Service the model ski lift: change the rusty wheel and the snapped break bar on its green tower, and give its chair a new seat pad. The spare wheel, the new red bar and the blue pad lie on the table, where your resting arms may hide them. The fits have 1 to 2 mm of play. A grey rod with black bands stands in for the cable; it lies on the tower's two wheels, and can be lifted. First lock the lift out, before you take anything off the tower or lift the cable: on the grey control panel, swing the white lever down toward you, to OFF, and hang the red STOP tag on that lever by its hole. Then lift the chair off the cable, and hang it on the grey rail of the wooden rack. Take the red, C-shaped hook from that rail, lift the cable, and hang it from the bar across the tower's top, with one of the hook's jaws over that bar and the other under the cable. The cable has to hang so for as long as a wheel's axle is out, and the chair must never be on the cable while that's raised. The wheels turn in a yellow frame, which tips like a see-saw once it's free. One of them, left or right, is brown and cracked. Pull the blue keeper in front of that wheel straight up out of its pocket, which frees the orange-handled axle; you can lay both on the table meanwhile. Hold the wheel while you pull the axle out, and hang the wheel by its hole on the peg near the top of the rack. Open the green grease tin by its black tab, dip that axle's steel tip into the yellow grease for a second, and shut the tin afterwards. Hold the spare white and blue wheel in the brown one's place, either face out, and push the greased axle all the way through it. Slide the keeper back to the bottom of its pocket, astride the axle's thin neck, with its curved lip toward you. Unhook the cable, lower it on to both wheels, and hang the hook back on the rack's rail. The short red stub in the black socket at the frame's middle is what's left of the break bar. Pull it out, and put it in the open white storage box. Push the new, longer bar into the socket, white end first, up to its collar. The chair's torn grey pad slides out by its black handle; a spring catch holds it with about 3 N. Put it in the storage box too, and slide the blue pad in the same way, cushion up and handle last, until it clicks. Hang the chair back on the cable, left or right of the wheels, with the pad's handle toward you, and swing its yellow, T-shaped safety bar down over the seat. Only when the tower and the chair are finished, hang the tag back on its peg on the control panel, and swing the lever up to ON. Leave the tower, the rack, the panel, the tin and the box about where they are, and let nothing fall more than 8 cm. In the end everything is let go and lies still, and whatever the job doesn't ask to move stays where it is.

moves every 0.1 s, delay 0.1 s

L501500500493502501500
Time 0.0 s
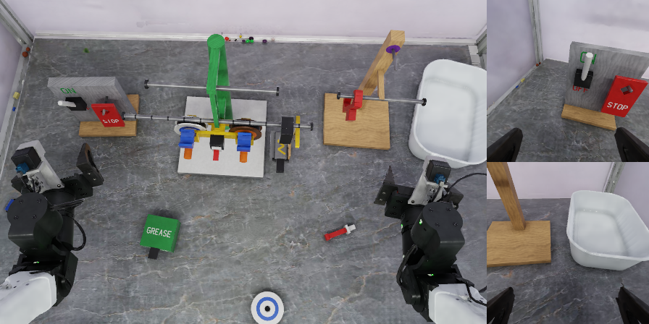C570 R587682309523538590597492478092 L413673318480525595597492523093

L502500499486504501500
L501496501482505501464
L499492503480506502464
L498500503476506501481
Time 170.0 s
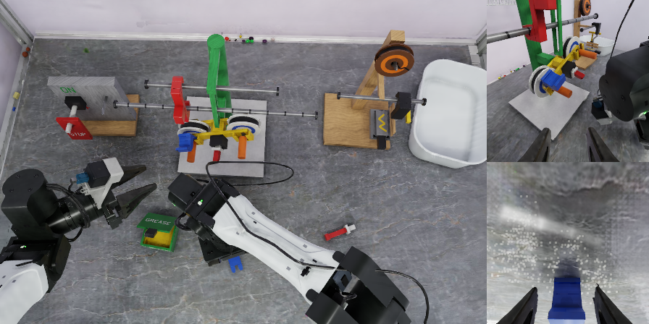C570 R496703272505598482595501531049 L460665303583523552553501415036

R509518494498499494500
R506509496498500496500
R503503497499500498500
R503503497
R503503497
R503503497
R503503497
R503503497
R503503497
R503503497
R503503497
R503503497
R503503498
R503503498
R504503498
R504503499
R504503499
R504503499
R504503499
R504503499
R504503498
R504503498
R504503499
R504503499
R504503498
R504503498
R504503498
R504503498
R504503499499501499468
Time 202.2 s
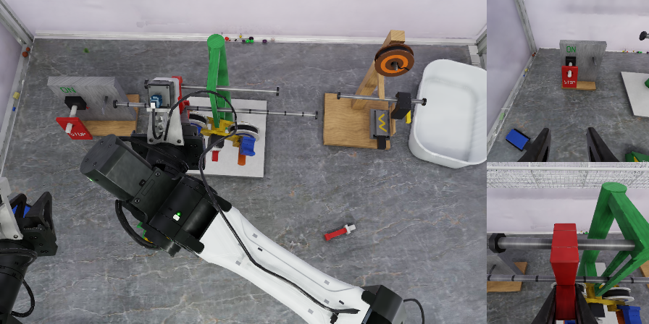C570 R477639322505539592600499495014 L416653292494542590600501506036

R497481497500495500490
R494466500504495504490
R491455502508495508490
R489462497513496508490
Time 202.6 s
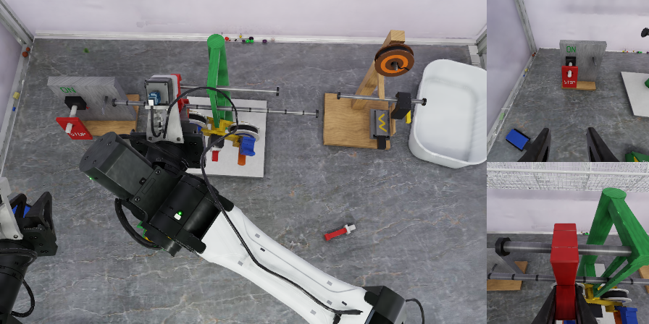C570 R477637322503540592600497497014 L416653292494542590600501506036

R487473491517497508490
R491480491519499508490
R493481492521500508490
R494479491521500508490
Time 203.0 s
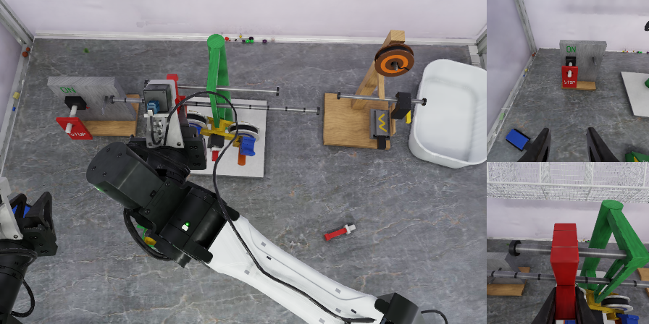C570 R476637321501531595600498499014 L416653292494542590600501506036

R495475490522500508490
R496472489522500509490
R497473489521501509490
R495495490517501505490
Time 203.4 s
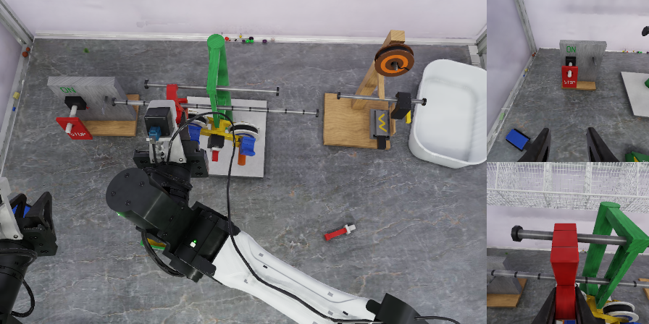C570 R476639320501514599600496500014 L416653292494542590600501506036

R492517491513501500490
R486516493510501502490
R478514494507501503490
R473518495504501503490
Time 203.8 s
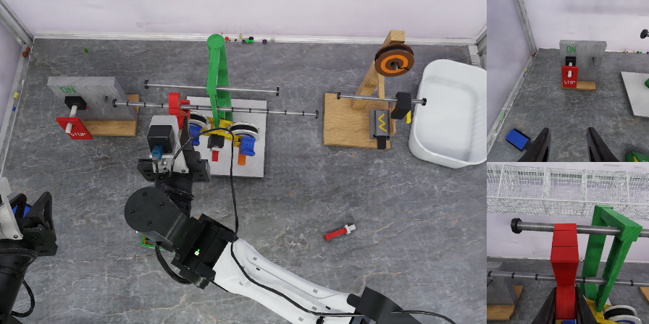C570 R477643319505504600600495496014 L416653292494542590600501506036

R469519495501499504490
R467519495501498504490
R467522495500498504490
R466526495500498503490
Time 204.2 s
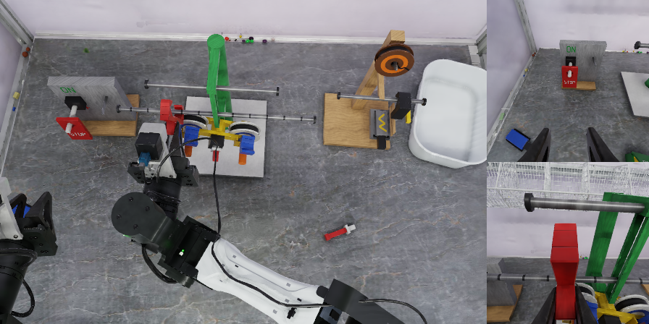C570 R471647320508503600600496492014 L416653292494542590600501506036

R466528495499498503490
R468529495499497503490
R471529495499496503490
R478534495500496503490
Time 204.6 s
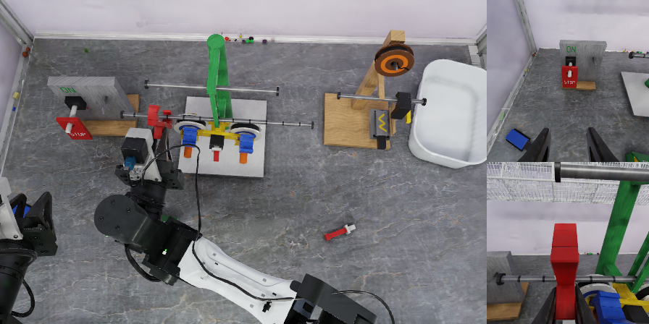C570 R466653320510504599599497490014 L416653292494542590600501506036

R483540495500496502490
R488541497500496502490
R491543499499497501490
R493543495
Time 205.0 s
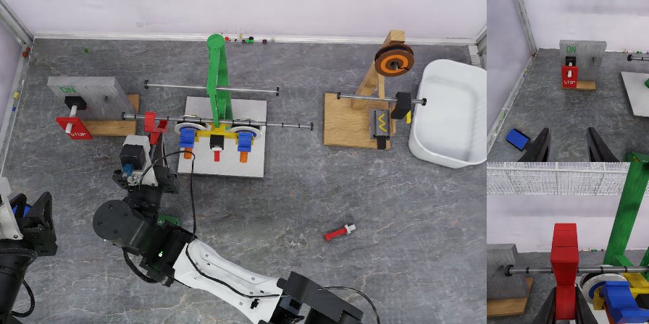C570 R464659320509503600600499491014 L416653292494542590600501506036

R493542490499498499490
R495519479500498502490
R495496469502499505490
R496491461502499506490
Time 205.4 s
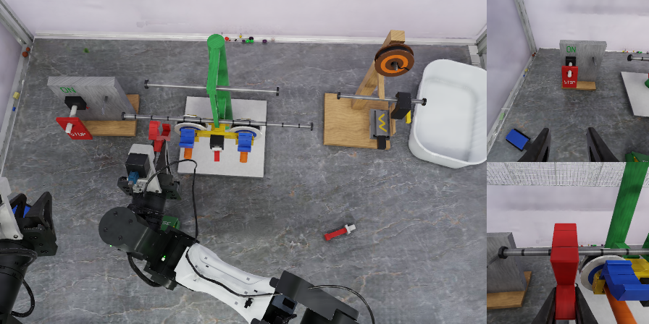C570 R464665316509504599600498491014 L416653292494542590600501506036

R498484458502499508490
R509484452502500509490
R519492447501500508490
R533500447500499506490
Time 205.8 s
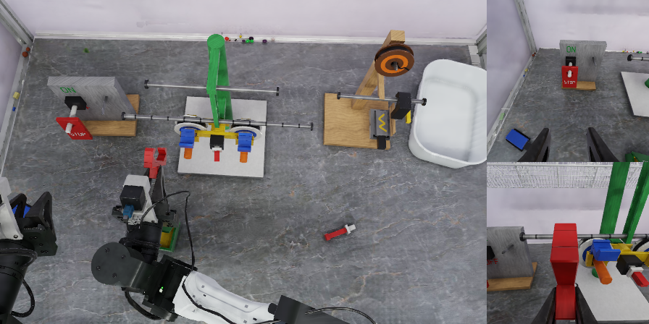C570 R465662301508503600600501492014 L416653292494542590600501506036

R541502451500498506490
R551501465500498506490
R556499477500498507490
R559500495500498506490
